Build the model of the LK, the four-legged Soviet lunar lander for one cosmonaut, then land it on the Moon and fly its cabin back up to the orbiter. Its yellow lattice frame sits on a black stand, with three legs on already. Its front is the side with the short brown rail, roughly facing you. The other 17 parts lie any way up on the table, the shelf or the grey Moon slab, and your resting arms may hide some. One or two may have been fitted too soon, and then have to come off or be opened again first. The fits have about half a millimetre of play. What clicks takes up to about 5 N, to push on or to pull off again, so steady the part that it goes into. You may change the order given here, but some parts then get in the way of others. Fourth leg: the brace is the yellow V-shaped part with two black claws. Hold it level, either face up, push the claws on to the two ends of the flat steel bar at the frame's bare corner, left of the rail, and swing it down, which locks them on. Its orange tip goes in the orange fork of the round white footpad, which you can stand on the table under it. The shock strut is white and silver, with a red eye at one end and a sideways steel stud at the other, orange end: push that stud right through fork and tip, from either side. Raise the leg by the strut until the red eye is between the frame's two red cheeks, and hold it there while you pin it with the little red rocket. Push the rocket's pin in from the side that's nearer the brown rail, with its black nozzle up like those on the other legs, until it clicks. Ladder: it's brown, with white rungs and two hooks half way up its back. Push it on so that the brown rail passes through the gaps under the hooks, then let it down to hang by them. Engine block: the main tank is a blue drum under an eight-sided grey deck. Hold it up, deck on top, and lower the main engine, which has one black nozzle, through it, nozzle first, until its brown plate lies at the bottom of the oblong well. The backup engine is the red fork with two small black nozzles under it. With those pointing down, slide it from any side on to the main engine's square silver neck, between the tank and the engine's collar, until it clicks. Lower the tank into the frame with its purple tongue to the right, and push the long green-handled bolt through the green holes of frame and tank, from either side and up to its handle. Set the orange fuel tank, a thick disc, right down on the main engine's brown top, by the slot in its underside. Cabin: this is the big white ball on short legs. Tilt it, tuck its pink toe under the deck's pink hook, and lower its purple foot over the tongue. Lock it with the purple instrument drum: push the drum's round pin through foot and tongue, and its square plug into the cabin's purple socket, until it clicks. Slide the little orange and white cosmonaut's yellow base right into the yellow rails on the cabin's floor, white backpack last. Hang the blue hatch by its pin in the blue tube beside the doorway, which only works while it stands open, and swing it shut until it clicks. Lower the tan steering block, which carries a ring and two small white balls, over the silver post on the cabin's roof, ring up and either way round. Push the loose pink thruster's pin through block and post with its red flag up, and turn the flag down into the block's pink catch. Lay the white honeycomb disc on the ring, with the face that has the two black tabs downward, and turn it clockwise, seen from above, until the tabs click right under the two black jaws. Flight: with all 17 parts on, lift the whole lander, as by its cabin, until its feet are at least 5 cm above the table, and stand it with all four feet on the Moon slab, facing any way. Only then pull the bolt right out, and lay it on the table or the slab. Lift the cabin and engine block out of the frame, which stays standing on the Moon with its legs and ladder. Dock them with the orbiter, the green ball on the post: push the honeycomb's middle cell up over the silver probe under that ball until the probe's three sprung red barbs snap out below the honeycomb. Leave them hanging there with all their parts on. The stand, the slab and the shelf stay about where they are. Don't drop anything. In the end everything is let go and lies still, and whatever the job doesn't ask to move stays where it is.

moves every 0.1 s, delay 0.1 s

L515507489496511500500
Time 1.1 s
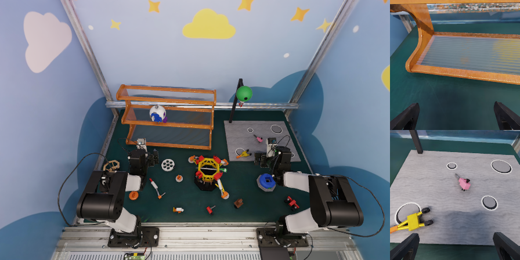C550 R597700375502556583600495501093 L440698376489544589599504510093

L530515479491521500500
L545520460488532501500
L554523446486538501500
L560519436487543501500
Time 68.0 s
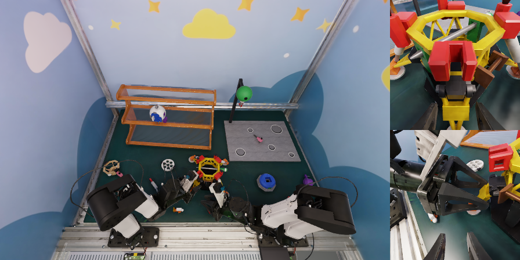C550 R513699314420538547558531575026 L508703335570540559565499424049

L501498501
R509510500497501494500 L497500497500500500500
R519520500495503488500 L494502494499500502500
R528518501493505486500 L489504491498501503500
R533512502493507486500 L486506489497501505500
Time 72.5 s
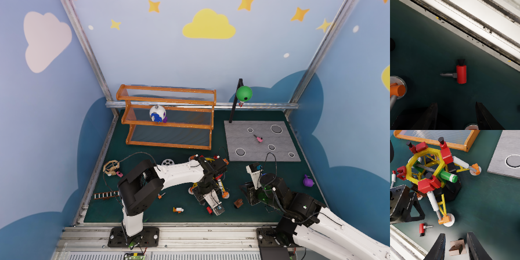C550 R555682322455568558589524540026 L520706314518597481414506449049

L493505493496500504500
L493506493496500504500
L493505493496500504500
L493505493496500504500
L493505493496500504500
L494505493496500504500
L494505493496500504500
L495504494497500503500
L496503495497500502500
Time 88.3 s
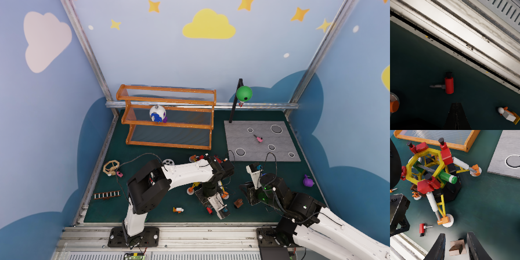C550 R555682322455568558589524540026 L520702307506596471415489449002

L503500518515500496520
L500507516514500498520
L497511511511500499511
L499509511510500499500
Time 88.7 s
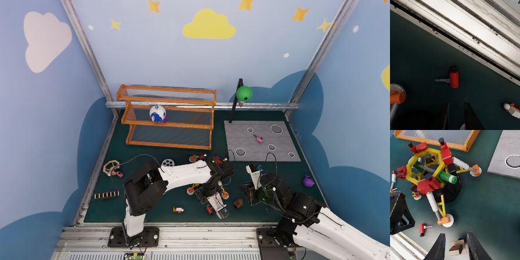C550 R555682322455568558589524540026 L520704309507598480414495449021

L501507509508500499528
L502505508507500498528
L502505506505499499515
L500506504504499499500
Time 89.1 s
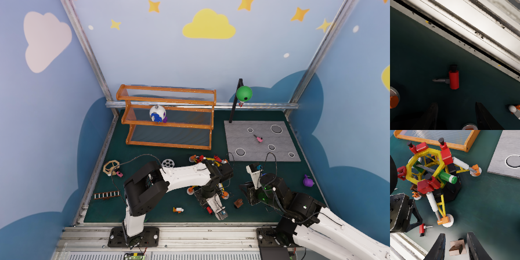C550 R555682322455568558589524540026 L519706310506598483414497449048

L501504504504499499500
L500504504504499500500
L501501505504499499500
L501500506504499499500
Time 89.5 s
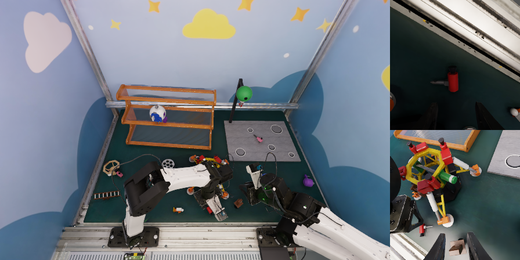C550 R555682322455568558589524540026 L519707310506598483414497449048

L500500506503499500500
L500500505503499500500
L500500505503499500500
L500500505503499500500
L500500505503499500500
L500500505503499500500
L500500505
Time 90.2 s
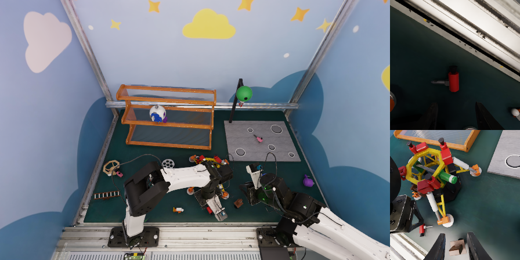C550 R555682322455568558589524540026 L519708310506599484414497449048

L501500504
L501500502
L500500502
hold
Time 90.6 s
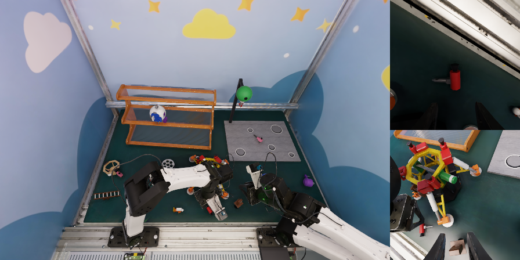C550 R555682322455568558589524540026 L519708311506599486414498448048

hold
L502505501501500499500
L504511500501499498500
L503510500
L503512500
L504512500
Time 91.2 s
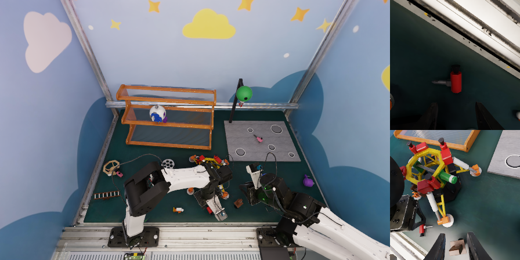C550 R555682322455568558589524540026 L520710311508599487415500448048

L503514499
L501513498
L500513497
L499514497
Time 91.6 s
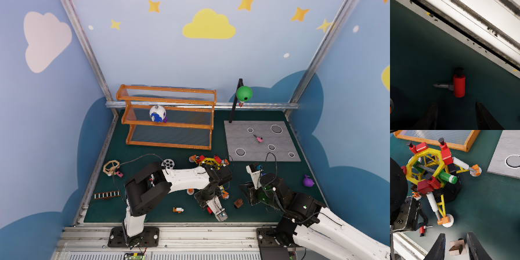C550 R555682322455568558589524540026 L520712311509599487415501448048

L499515497
L498516497
L499513497499500502500
L500510498
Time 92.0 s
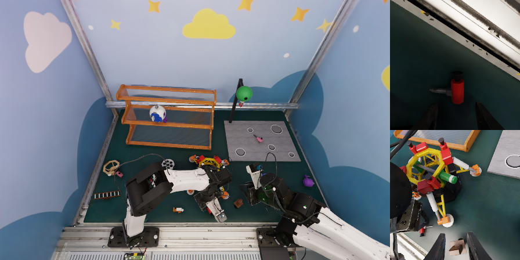C550 R555682322455568558589524540026 L520714310509599487415501447048

L500507499
L500506499
L500506499
L500506499
L499506499
L499506499
L499506499
L499506499
L499506499
L499505499
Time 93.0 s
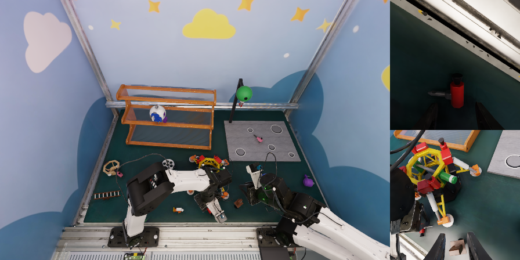C550 R555682322455568558589524540026 L520715310508599487415500447048

L500503499
hold
hold
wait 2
L500500500500500500460
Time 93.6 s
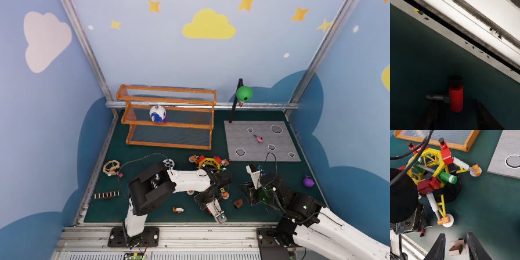C550 R555682322455568558589524540026 L520716310508599487415499448048

L500500500500500500460
L500500500500500500476
L500500500500500500491
L500500500500500500492
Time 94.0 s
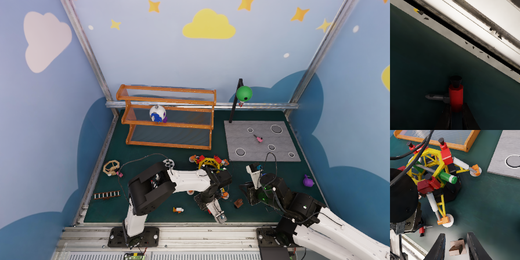C550 R555682322455568558589524540026 L520716310508599487415499448014

L500500500500500500492
hold
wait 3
L496495498499499502490
L493490496497498504490
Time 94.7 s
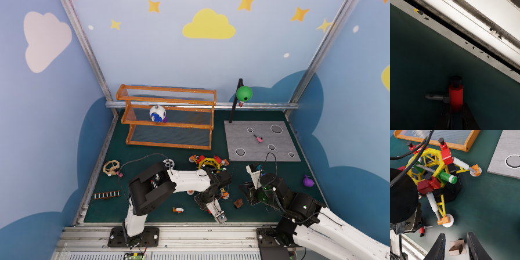C550 R555682322455568558589524540026 L520716310508599486415499447014

L498477498497492501490
L505464501497486496490
L512449509498476489490
L516437513499470482490
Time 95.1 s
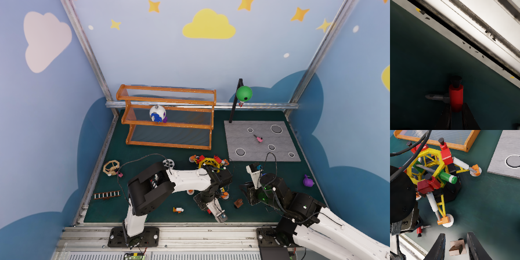C550 R555682322455568558589524540026 L520712309508599486420498440014

L516432518499464478490
L515434519498462477490
L517439520496462476490
L517442521494462475490
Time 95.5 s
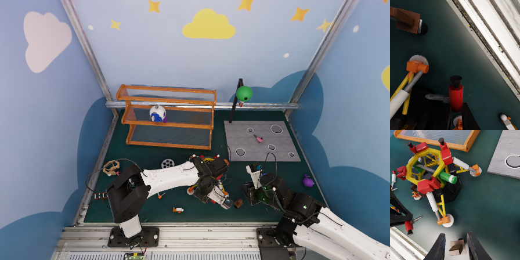C550 R555682322455568558589524540026 L522693315531595493447511416014

L518443525493463473490
L518441528492464472490
L519439533491465470490
L519438536491466468490
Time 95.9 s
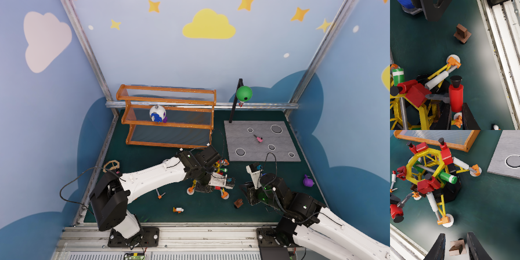C550 R555682322455568558589524540026 L525680323551586503485512402014

R497499499500499501500 L519436542491467466490
R495498498499498503500 L519432546492468464490
R489487503499499507500 L516433548493469465490
R484476508499500512500 L515433548494470465490
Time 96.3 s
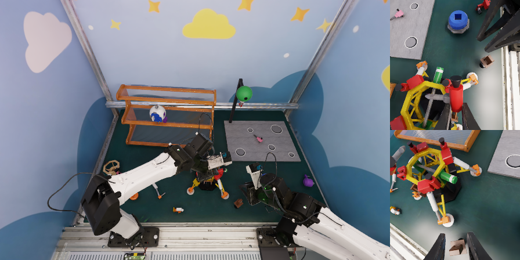C550 R554682322454568558588525541026 L528669336567572515522501402014

R479454520500504519500 L513437542496475469490
R476436530501506525500 L511439537498479471490
R474422537502508528500 L509446528501485477490
R473417540503509529500 L508452522503489481490
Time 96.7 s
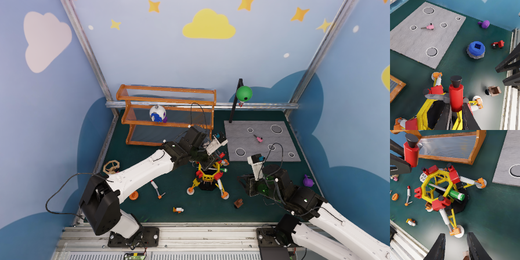C550 R550667331448559562585540533026 L530661346575561527544486411014

R473424537502507526507 L506458516505494485490
R476432534502506523507 L505463512507496488490
R482449525502504518505 L503466510507498491490
R487461518502502514500 L503468509508499492490
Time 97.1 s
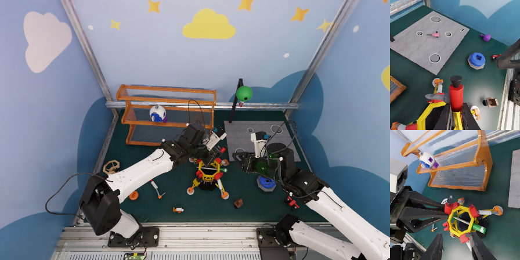C550 R543647343443546568578557527033 L531658348577557530547481414014

R492477509501501509500 L503469508508499492490
R495483505501500506500 L502470508508499492490
R495489502501499504500 L502470508508499493490
R496492501501499503500 L502471508508499493490
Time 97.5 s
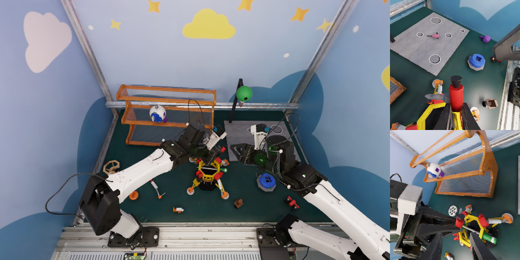C550 R542643345442543569575561526033 L531658348577556530547481414014

R497493501501499503500 L502471507508499493490
R497493501 L502471507508499493490
R497493501 L502471507508499493490
R497493501 L502471508508499493490
R497493502 L502471507508499493490
R497493502 L501472507507499493490
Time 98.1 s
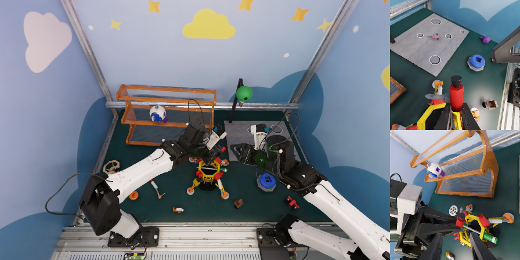C550 R542643345441543568575561526033 L532657348578555530547481414014

R497493501 L501474506507499494490
R498494501 L500475506506499494490
R498494501 L500475506506500494490
R498494501 L500475505506500495490
R498494501 L501475505506500495490
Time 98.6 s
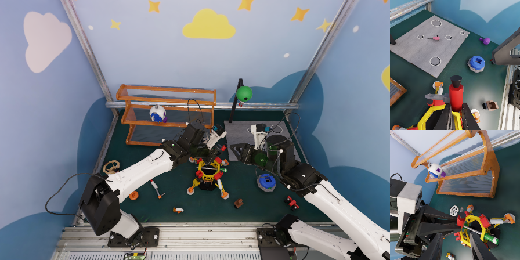C550 R542642345441542568574562526033 L532657349578555531547482414014

R498495501 L501476504506500495490
R498495501 L501478503506500495490
R498495501 L500480503505500495490
R498496501 L500480503506500495490
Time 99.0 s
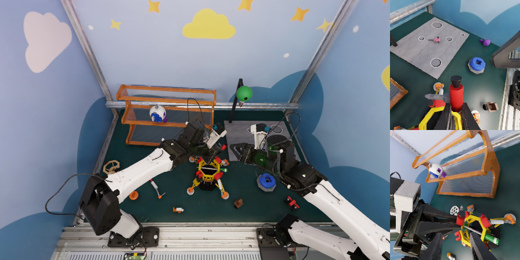C550 R541642345440542569574562526033 L532655349578554532547482414014

R498496501 L500480503506500495490
R498496501 L500480503505500495490
R498496501 L500480503505500496490
R498496501 L500481503505500496490
R499496501 L500481503505500496490
R499497501 L500481503505500496490
R499497501 L500481503505500496490
R499498501 L500481503505500496490
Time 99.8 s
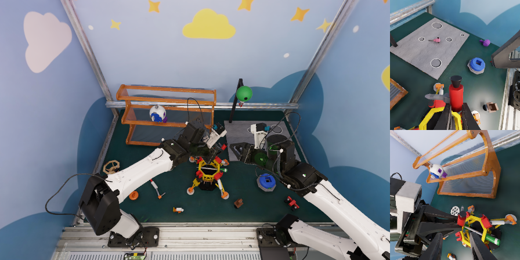C550 R541642345440542569574562527033 L532655349578554532547482414014

R499498501 L500481503505500496490
R499498500 L500483503504500496490
R499498500 L500489502503500497490
R500498500 L501497501
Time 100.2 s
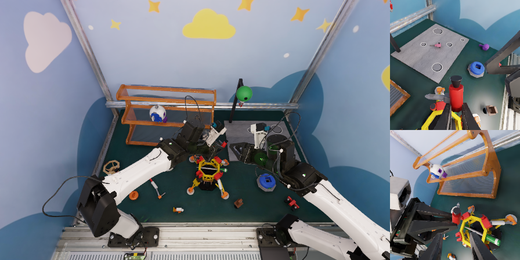C550 R541642345440541569574562527034 L532650350580549534547484413014

hold
R500498500 L501503499
R500498500 L501503499
R500498500 L500504499
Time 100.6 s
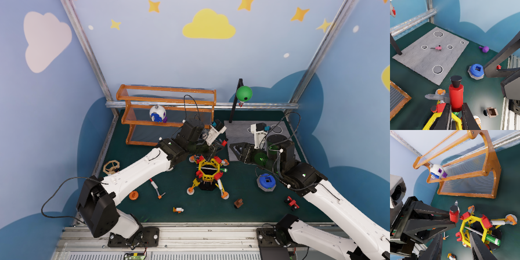C550 R541641345440541569573563527034 L532650350580549534547484413014

L500504499
L501503499
L500504499
L500504499
L500504499
L500504499
L500504499
L500504499
L500504499
L500504499
L500504499
L500504499
L500504499
L500504499
L500504499
L500503500
hold
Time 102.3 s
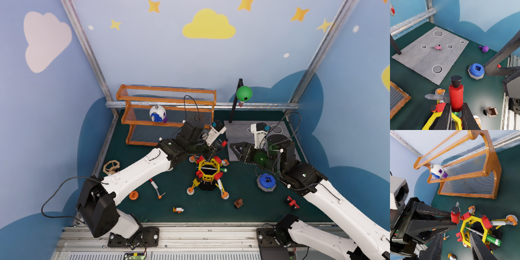C550 R541641345440541569573563527034 L532650350580549534547483413014

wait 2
R498502504500503499500
R496503508499505498500
R491504509499505497500
R488506509499504497500
R491506507499504497500
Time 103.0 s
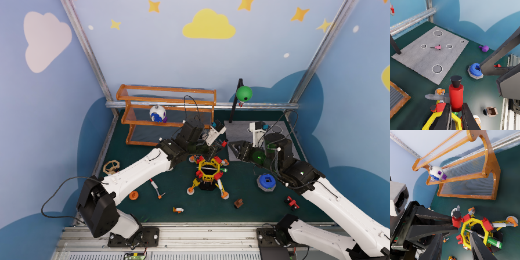C550 R539641347442542570575562525034 L532650350580549534547483413014

R494506508499503498500
R495505508500503499500
R495506508
R495508507
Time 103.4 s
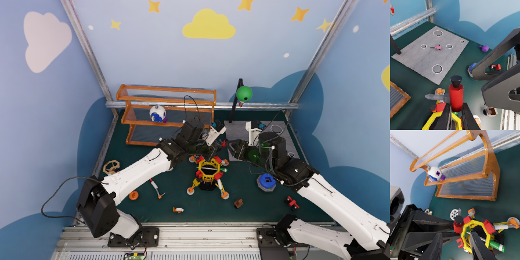C550 R537642349444542571575562523034 L532650350580549534547483413014

R494510507
R494512507499501497500
R495513505498501497500
R496512503498501497500
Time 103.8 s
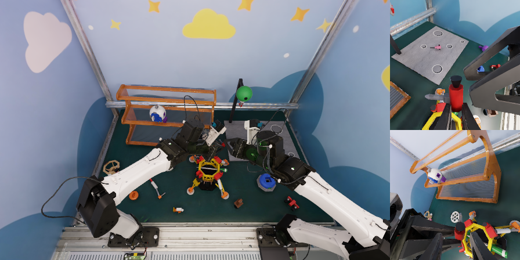C550 R536643351444542571575562523034 L532650350580549534547484413014

R498508501
R498507500
R498507500
R498507500
R498507500
R498507500
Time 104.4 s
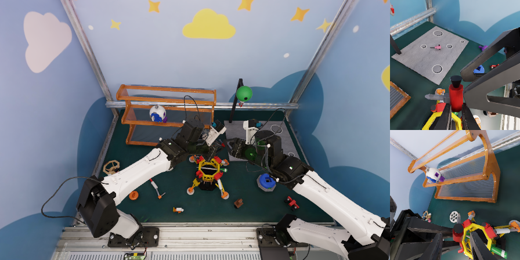C550 R536643351444543571576561522034 L532650350580549534547484413014

R498507501
R499506501
R500504501
R500503500
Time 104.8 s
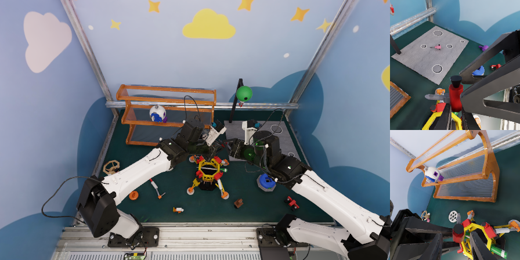C550 R536644351445544571577560522034 L532651350580549534547484413014

R500503500
R500503500
R500503500
R500503500
R500503500
R500503500
R500503500
R500503500
R500503499
R500502499
R500502499
R501502499
R501502499
R501502499
R501502499
R501502499
R501502499
R500502499
R500501500
hold
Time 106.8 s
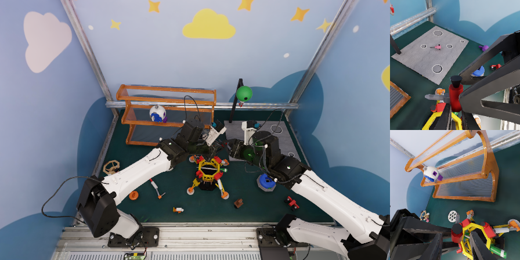C550 R536645351445544571577560522034 L532651350580549534547484413014

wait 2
R499501502
R497503504499501500500
R496504506498501499500
R495505507
R496500505
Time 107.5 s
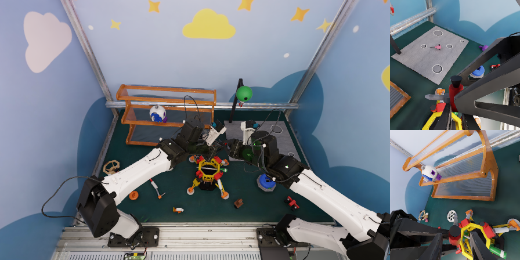C550 R535647353447546571578560519034 L532651350580549534547483413014

R497496502
R497495501 L501498499
R497495500 L501498499
R497495500 L501498499
R497495500 L501498499
R497495500 L501498499
R497495500 L500498499
R497495500 L500498500
R498495500 L500498500
